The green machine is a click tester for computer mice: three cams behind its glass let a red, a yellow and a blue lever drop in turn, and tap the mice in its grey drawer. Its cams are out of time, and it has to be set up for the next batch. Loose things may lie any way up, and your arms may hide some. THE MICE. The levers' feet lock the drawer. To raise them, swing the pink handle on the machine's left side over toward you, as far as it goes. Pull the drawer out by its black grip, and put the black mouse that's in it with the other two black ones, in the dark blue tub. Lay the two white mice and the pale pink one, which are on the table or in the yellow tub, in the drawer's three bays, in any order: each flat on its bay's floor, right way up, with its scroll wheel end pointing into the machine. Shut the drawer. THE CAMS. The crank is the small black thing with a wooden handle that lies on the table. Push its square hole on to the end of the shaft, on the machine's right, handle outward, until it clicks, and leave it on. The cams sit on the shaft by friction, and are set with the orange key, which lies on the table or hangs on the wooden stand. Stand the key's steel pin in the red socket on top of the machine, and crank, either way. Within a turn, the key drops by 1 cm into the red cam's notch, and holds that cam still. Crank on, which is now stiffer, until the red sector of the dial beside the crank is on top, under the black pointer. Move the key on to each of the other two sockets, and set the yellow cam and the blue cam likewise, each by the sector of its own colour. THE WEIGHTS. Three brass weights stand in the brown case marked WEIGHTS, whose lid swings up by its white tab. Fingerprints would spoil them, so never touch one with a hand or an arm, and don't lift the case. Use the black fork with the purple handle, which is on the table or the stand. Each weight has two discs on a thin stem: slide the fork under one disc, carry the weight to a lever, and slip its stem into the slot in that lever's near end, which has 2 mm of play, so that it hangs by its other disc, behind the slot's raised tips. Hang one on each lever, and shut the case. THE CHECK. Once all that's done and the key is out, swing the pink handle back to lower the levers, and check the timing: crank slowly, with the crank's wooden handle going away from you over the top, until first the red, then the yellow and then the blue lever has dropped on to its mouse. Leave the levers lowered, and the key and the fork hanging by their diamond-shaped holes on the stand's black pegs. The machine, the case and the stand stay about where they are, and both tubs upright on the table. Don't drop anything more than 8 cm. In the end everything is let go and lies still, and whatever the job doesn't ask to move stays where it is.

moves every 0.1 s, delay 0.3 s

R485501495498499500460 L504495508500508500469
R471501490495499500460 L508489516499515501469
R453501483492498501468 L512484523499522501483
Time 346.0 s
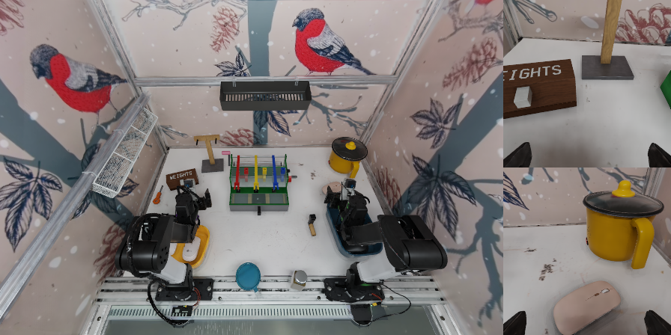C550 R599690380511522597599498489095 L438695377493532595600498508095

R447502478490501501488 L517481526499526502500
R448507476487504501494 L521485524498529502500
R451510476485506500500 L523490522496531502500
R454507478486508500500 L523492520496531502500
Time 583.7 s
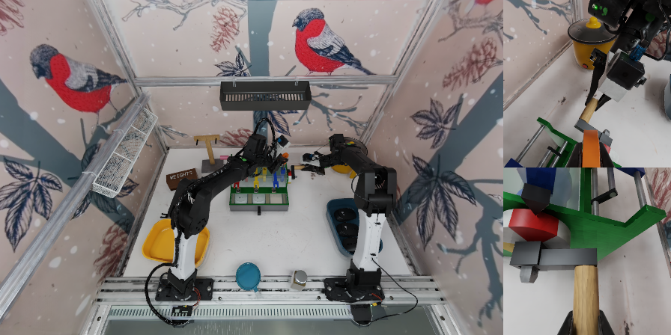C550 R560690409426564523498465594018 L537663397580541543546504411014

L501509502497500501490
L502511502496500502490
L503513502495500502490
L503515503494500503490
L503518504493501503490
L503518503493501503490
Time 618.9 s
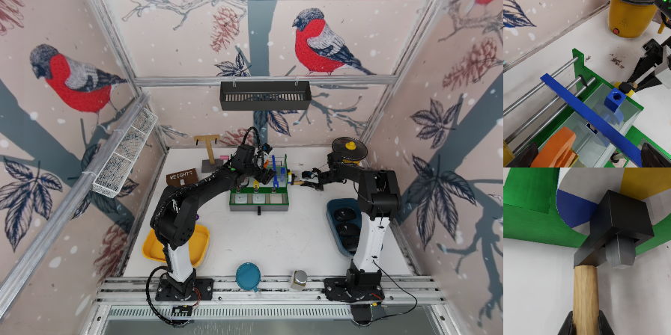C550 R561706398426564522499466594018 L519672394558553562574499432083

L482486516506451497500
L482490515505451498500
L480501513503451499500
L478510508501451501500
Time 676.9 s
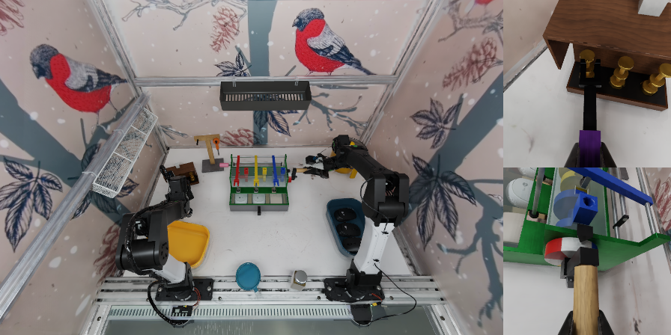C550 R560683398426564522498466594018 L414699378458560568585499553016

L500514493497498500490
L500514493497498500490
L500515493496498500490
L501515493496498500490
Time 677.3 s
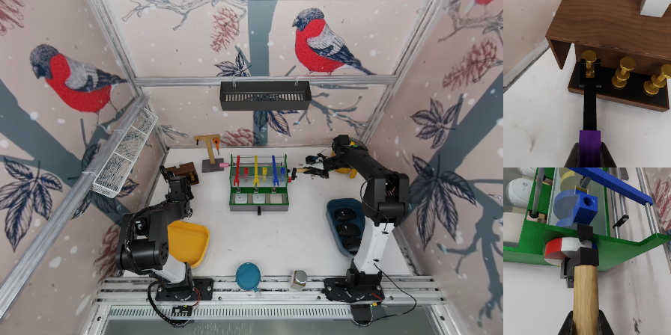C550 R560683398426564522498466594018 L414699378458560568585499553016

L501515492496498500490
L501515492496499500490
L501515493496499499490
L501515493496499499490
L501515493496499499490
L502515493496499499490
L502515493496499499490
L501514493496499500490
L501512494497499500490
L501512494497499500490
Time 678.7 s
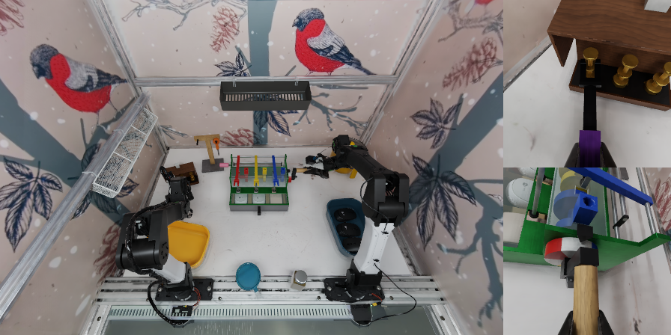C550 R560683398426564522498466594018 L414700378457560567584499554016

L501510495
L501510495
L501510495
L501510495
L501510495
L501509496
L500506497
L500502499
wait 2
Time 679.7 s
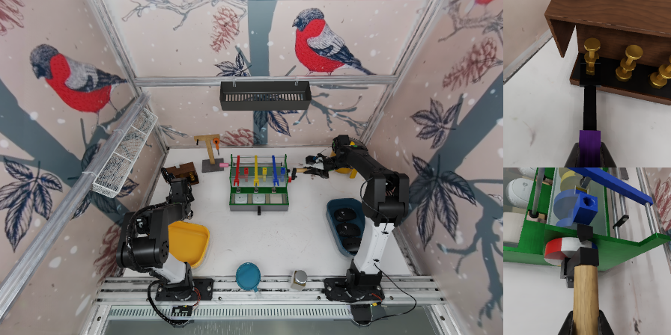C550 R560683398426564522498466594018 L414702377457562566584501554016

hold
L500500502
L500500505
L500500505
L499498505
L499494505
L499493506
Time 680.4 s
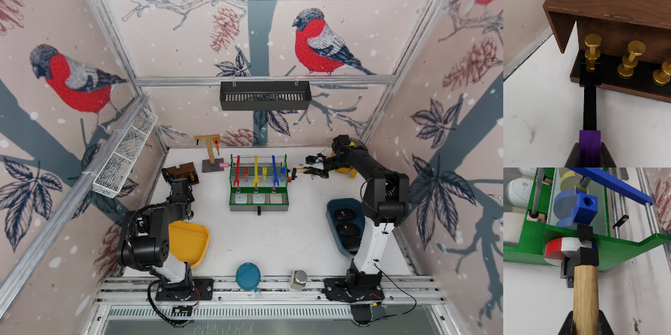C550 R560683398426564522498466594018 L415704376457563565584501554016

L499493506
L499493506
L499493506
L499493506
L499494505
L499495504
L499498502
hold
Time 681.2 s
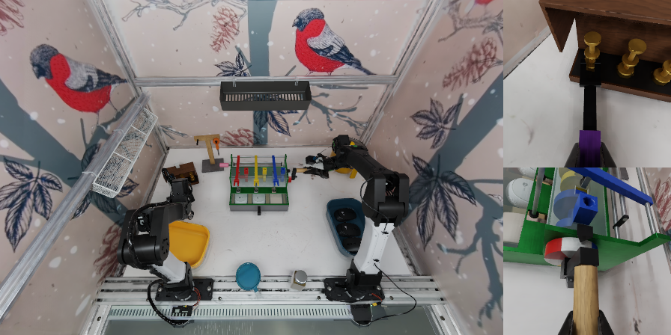C550 R560683398426564522498466594018 L415703377457562565584501554016

hold
L497499506
L494499510
L494499510
L495499509
L494499508
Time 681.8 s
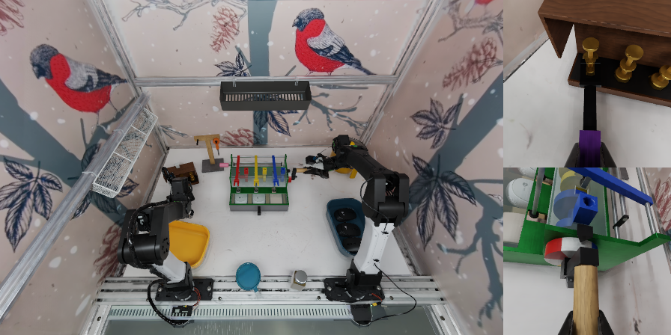C550 R560683398426564522498466594018 L414702379457562565584501555016

L494499508
L494499509
L495499509
L495500509
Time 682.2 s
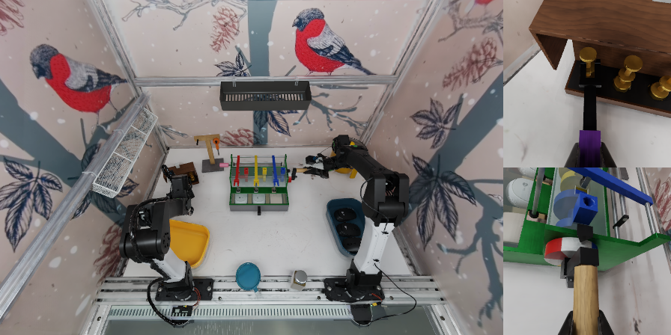C550 R560683398426564522498466594018 L413702382456562565583501555016

L497500506
L499501503
hold
hold
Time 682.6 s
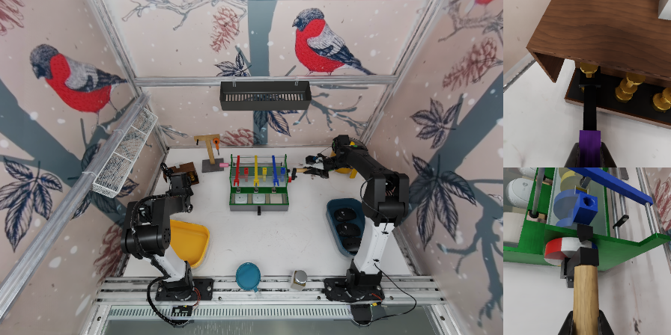C550 R560683398426564522498466594018 L411702384456562565583500556016

L500495501
L500490501501502501490
L500482500505502503490
L501476498508502505490
L506475489509502505490
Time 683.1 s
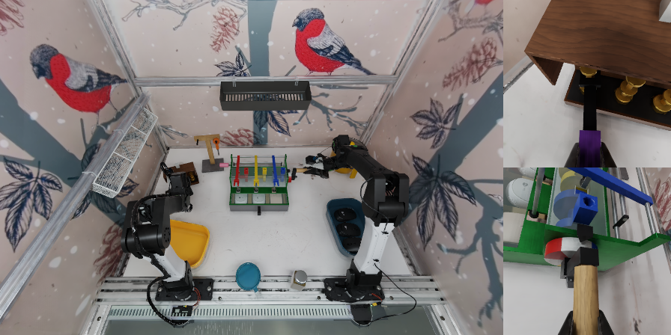C550 R560683398426564522498466594018 L411702385456561565583500556016

L511479479509501505490
L515483472508500505490
L517486470508500505490
L518483469508500504490
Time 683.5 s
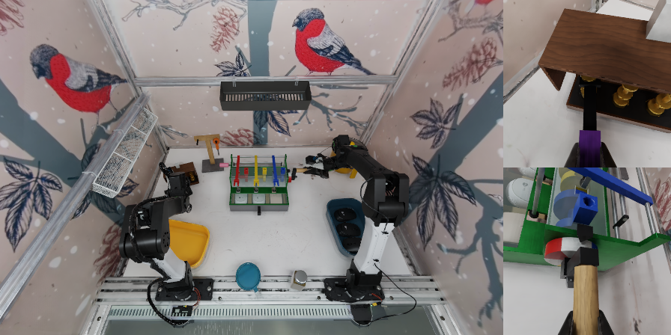C550 R560683398426564522498466594018 L412698382455557569584500555016

L519480469507500503490
L523470472506502502490
L526466472504503501490
L528467471501504501490
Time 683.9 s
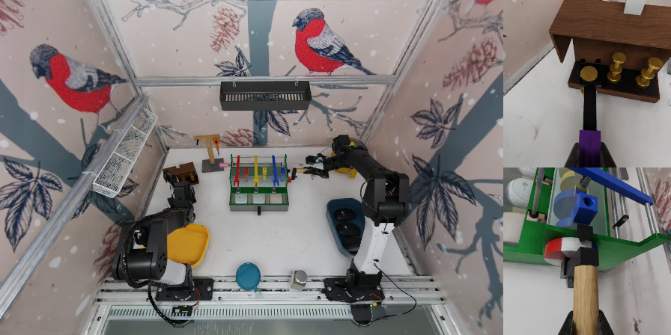C550 R560683398426564522498466594018 L420695372456552573586501552016

L529471470498504500490
L529473470496505500490
L530470471496505500490
L529473471497505501490
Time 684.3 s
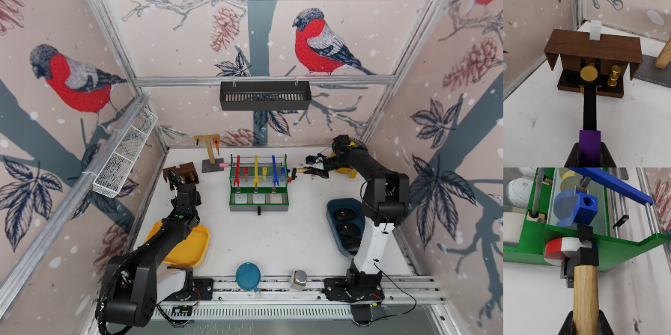C550 R560683398426564522498466594018 L431683366462547580590498544016

L527478471497504501490
L517487475497502502490
L516488475497501502490
L518486475498502501490
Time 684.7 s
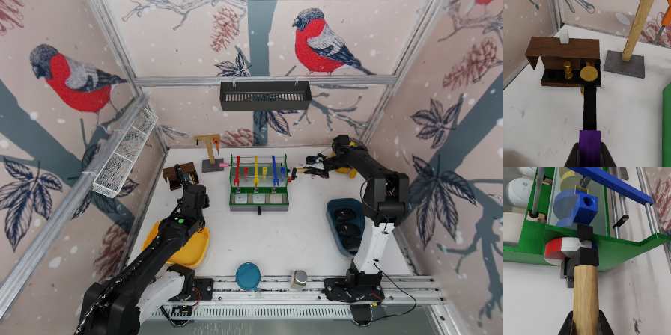C550 R560683398426564522498466594018 L444673359472548583594498533016

L517485478500502501490
L518483477501502500490
L518484476501502501490
L516486478
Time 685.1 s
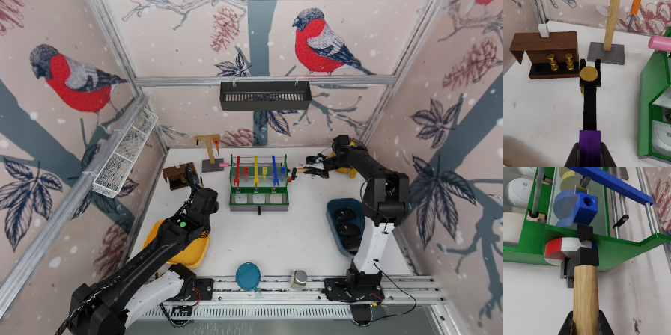C550 R560683398426564522498466594018 L455669353480550584597499524016

L516489479501501501490
L517493478500501502490
L514494480500501502490
L517496479501501502490
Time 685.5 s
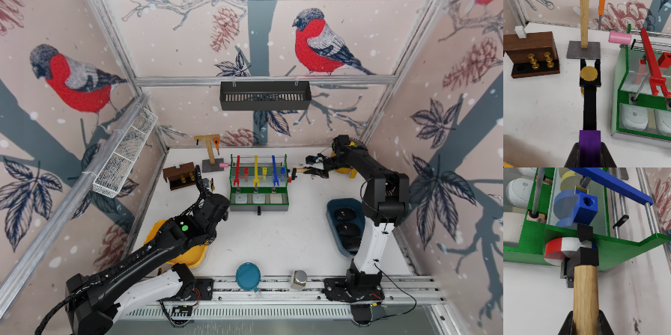C550 R560683398426564522498466594018 L464665347487550585599498516016

L517499479502501502490
L513500482502501502490
L515501486501501501490
L514500492501501501490
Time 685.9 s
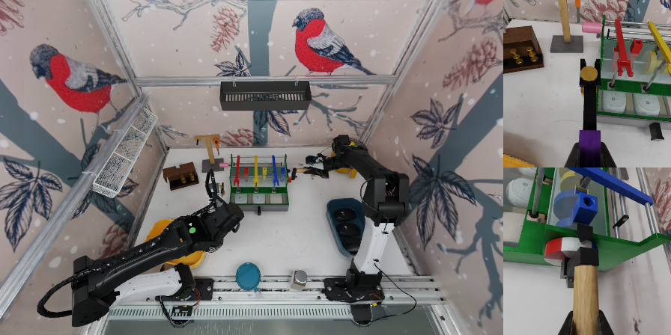C550 R560683398426564522498466594018 L477665340496552585600498506016

L512499495
L505499504501500502490
L498496513500499501490
L496494517499499501490
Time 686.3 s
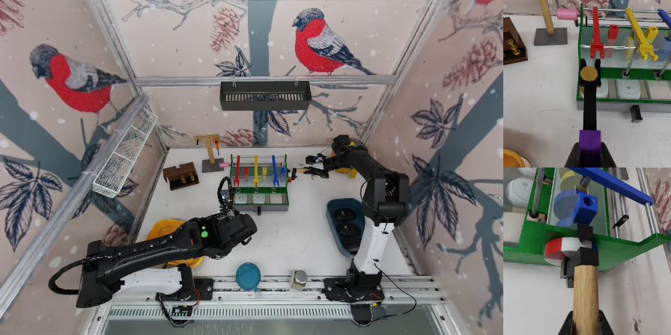C550 R560683398426564522498466594018 L484668336500554584600498501016

L497495513
L500497509
L500498508499502502490
L499498509
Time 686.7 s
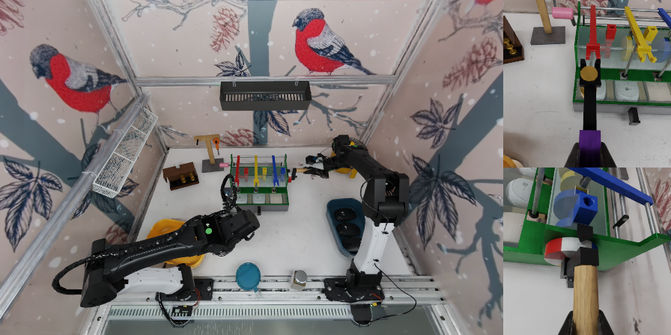C550 R560683398426564522498466594018 L484667341498555583600497504016

L498498510498501502490
L499497509
L499496509498501501490
L499496505
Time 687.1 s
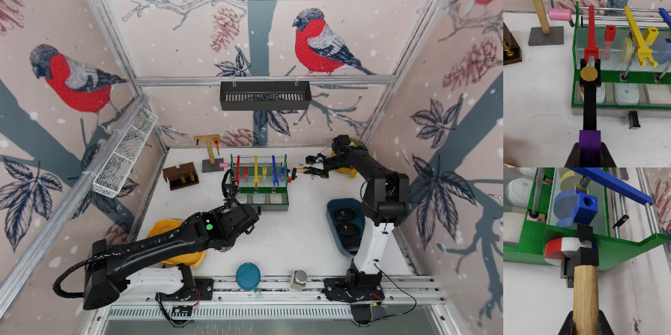C550 R560683398426564522498466594018 L484668343499557582600498503016

L499497503
L498497501
L498497501
L497496501
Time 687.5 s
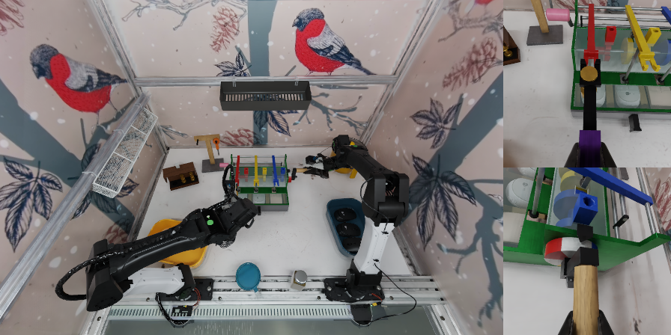C550 R560683398426564522498466594018 L484668345499558581600498502016

L497496501
L497496501
L497496501
L497496501
L497497501
L497498500
L497499500
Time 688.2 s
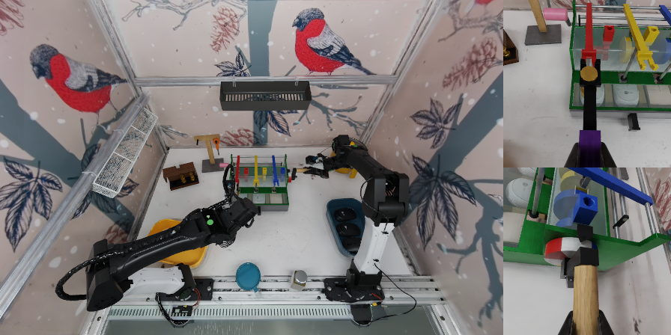C550 R560683398426564522498466594018 L485667345500558581600498502016

L497499500
L497499499
L497499499
L498499499
L498499499
L498499499
L498499499
L498499499
L498499499
L498499503
L499499506
L500498508
L502498509
L505499510
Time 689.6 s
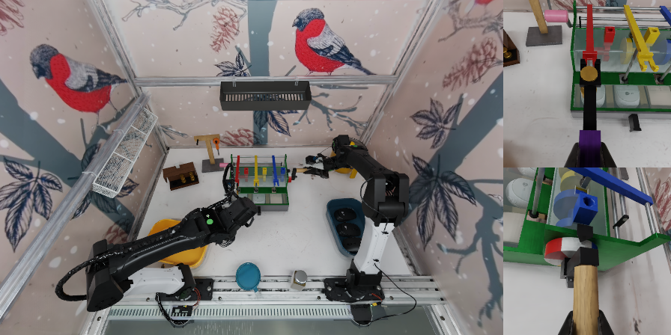C550 R560683398426564522498466594018 L484667346499558581600499502016

L506501511
L506501508
L506501505
L506500503
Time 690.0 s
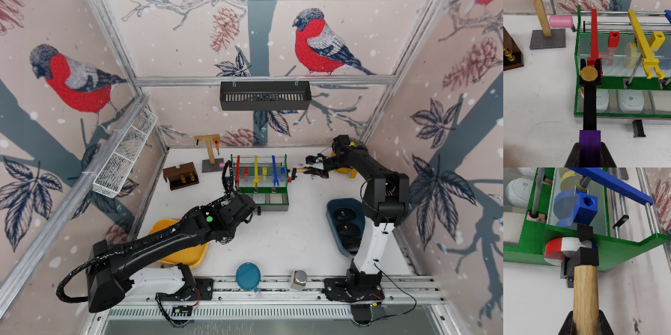C550 R560683398426564522498466594018 L483667348497558581600500503016

L506500503
L505500502
L505500502
L504501502
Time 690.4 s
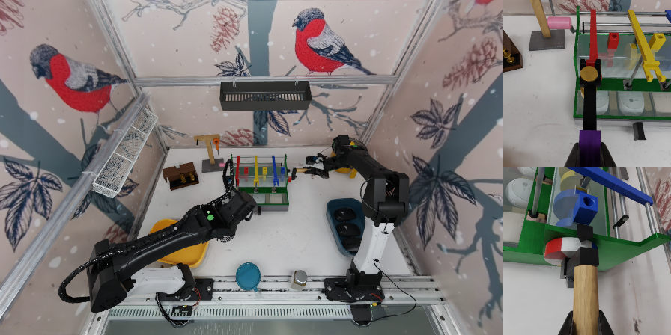C550 R560683398426564522498466594018 L483667349498558581600500503016

L504501502
L504501502
L504501502
L504501502
L504501502
L503501501
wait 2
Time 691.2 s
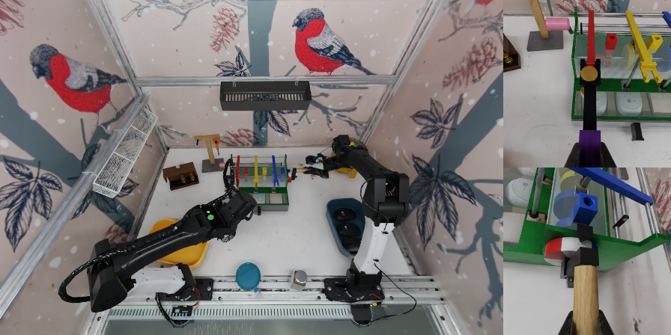C550 R560683398426564522498466594018 L484666349499558581600499502016

hold
L501501505
L501501509
L500501508
L501500508
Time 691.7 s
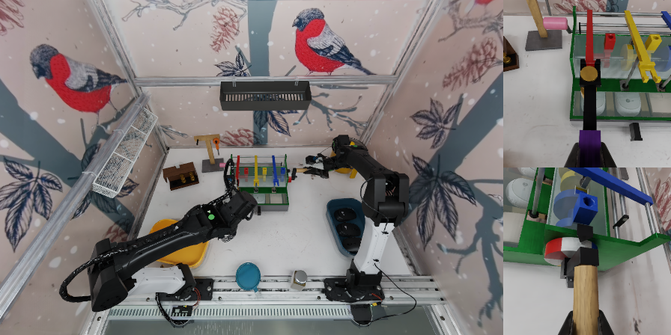C550 R560683398426564522498466594018 L484667350499558581600499502016

L502500508
L502500509
L502500509
L502500509
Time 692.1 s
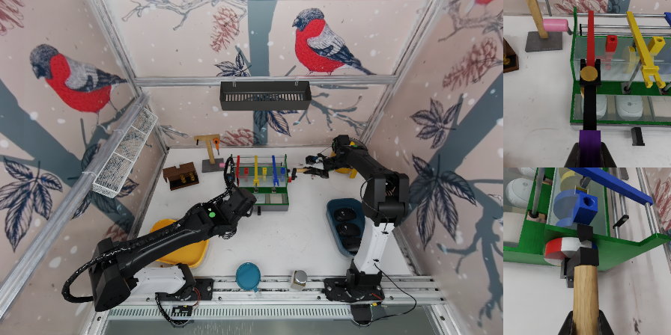C550 R560683398426564522498466594018 L484667353498558581600499503016

L502499509
L502498507
L503498504
L502498502
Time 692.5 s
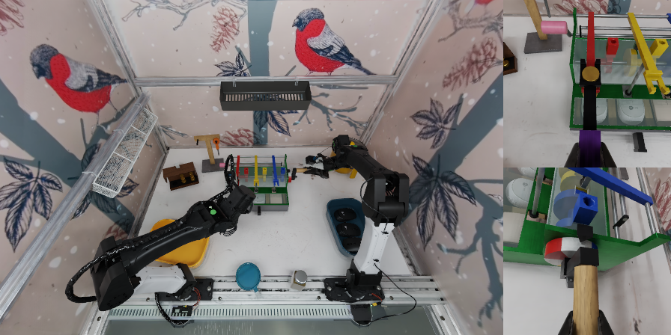C550 R560683398426564522498466594018 L484668355498559581600500503016

L502498501
L502498501
L502498501
L502498501
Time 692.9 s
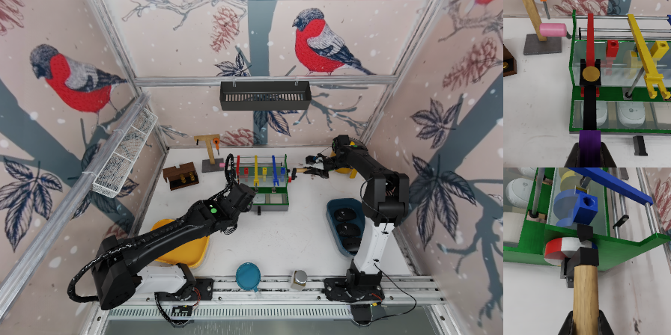C550 R560683398426564522498466594018 L484668356498559581600500502016

L502498501
L502498501
L502498501
hold
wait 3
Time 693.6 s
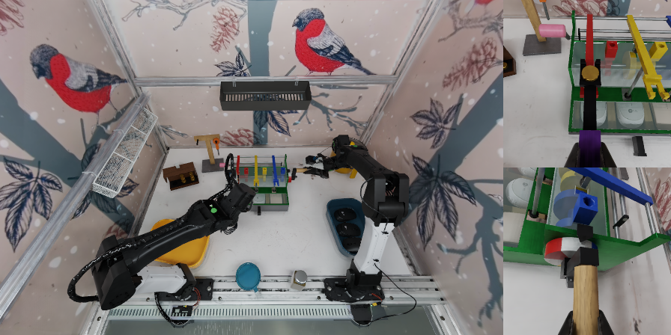C550 R560683398426564522498466594018 L485668356499558581600499502016

hold
L500503500
L499506500
L499508500
L498512499
L497516498
L497517498
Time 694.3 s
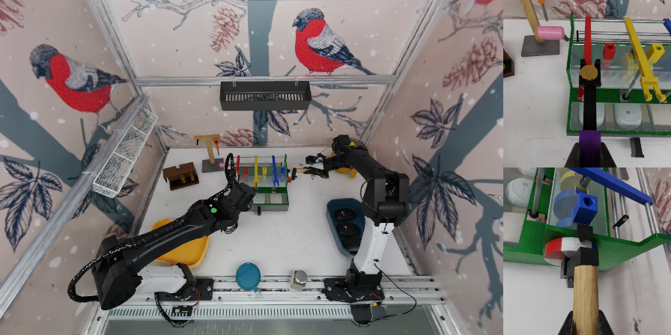C550 R560683398426564522498466594018 L485667357500557582600498502016

L497515498
L497512497
L497511497
L497511497
